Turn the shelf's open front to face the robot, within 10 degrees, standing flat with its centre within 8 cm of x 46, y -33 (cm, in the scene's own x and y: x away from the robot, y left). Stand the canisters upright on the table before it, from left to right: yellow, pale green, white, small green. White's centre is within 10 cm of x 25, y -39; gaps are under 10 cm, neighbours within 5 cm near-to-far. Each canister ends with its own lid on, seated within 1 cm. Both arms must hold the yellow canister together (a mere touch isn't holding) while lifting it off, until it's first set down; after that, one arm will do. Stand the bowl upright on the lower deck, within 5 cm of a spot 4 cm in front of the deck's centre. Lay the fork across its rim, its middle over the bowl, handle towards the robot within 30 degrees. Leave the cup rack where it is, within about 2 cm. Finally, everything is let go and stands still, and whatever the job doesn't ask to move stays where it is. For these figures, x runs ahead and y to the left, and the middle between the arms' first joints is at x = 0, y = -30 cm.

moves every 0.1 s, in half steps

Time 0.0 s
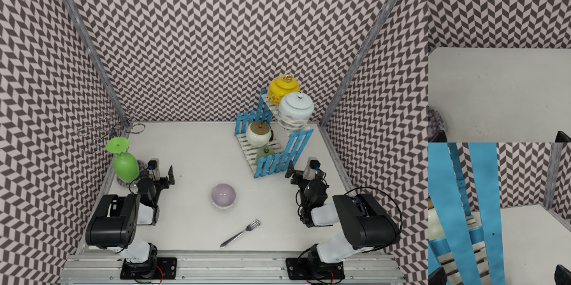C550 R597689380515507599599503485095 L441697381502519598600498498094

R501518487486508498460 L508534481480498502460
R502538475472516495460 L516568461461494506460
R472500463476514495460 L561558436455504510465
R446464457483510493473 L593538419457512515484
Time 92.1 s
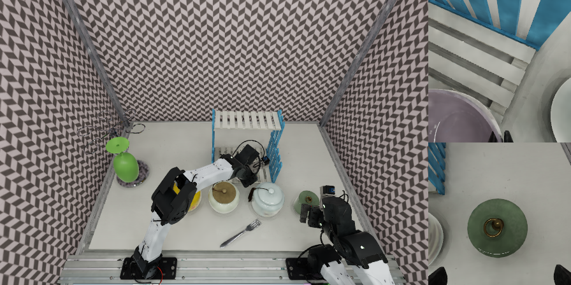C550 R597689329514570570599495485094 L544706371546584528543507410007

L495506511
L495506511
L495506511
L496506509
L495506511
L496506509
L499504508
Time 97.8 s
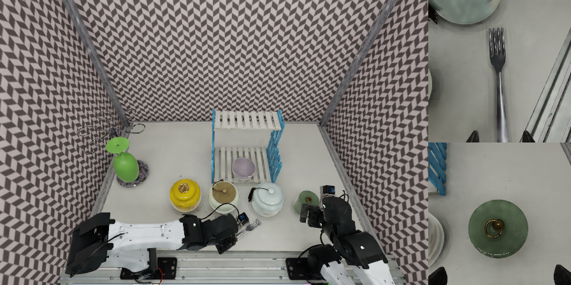C550 R596689329514570570599496485094 L519703309553581526546499411038

L500492506503494497500
L500492506503494497500
L500492506503494497500
L500492504503496497500
L498494504503496497500
L498494504503496497500
L498494504
L498492504
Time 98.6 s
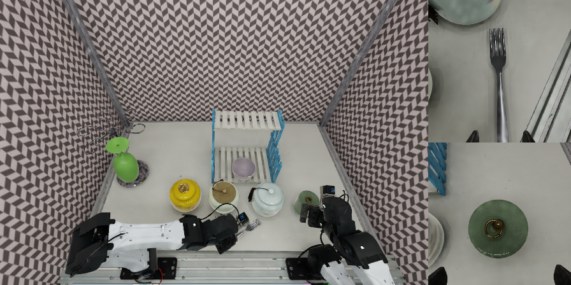C550 R596689329514570570599496485094 L519703309553581526546499411038

L498492504
L520496510506494491495
L541500517507490483495
L547524521506488485500
L543538522506488490500
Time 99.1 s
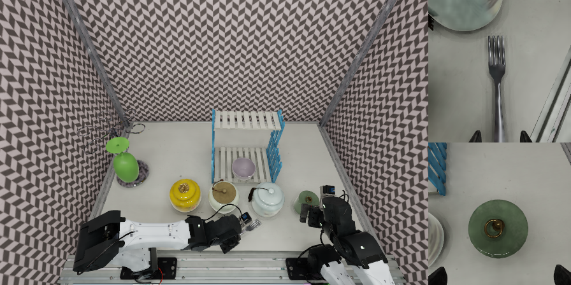C550 R596689329514570570599496485094 L523707311554579528548498412034

L537538521506488491500
L527514518506490491500
L522506515506492491500
L518506514505494493500
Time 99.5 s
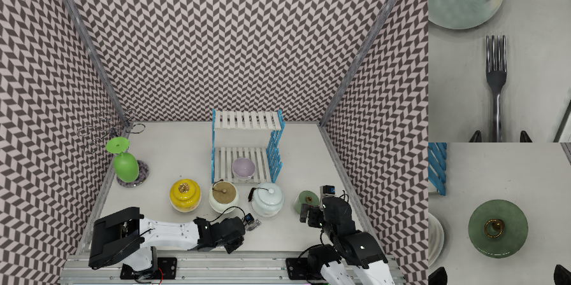C550 R596689329514570570599496485094 L527713312554579529549498413034

L513516512503494497500
L509518510504494500500
L505512509504494500500
L503508510504494500500
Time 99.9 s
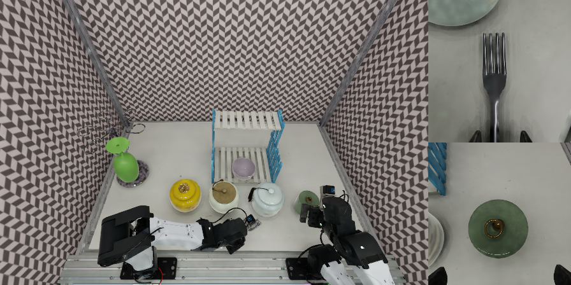C550 R596689329514570570599496485094 L528716312553579529549498413034

L501508509504494502500
L496512509504494502500
L494514509503494503500
L496508509504494502500
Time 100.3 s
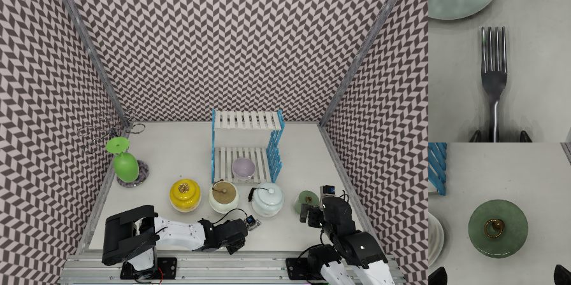C550 R596689329514570570599496485094 L528719312552580529549499413034

L498500510504494500500
L496498509503494499500
L496498509503494499500
L496498509504494500500
L496498509
L496498509
L494498509
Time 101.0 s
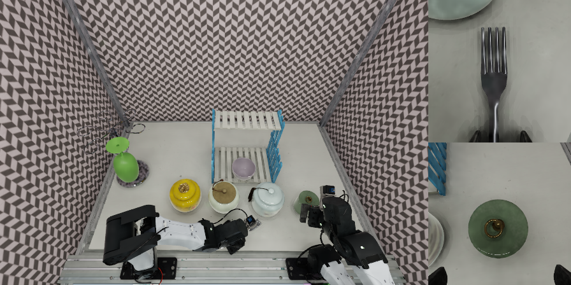C550 R596689329514570570599496485094 L528719313552580529549499413034

L494498509
L495498507
L498498506
L498498506
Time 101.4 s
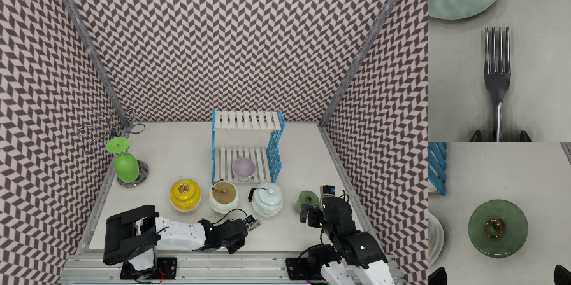C550 R596689329514570570599496485094 L528719313552580530550500414034

L498498504
L498498504
hold
hold
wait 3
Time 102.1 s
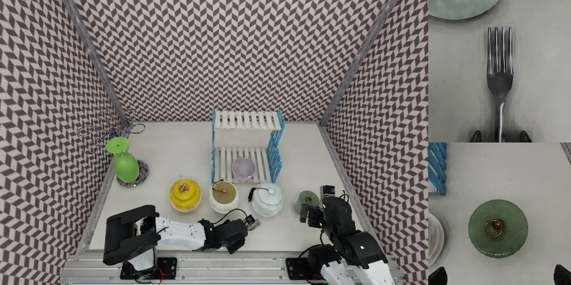C550 R596689329514570570599496485094 L528719314552580531551500414034

hold
hold
hold
hold
L501498498500502500494
